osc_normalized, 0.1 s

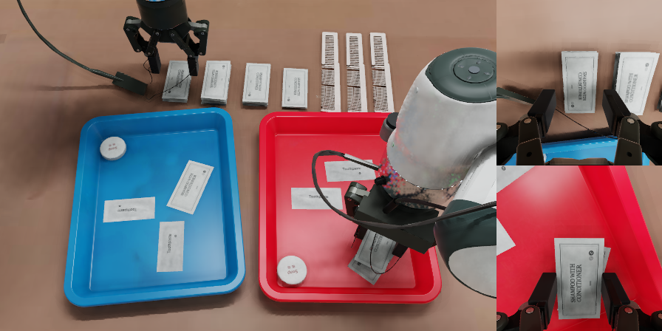R 264 -198 34, 0 -2 -100, -48 -88 1, 46. L 598 135 48, 1 1 -100, -8 -100 -1, 56. Camera -3 -5 702, 51 1 -86, 0 -100 -1

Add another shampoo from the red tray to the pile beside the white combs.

[0.119, 0.043, 0.011, -0.002, 0.000, 0.040, 0.12, -0.145, -0.025, 0.008, 0.004, 0.005, -0.047, -0.36]
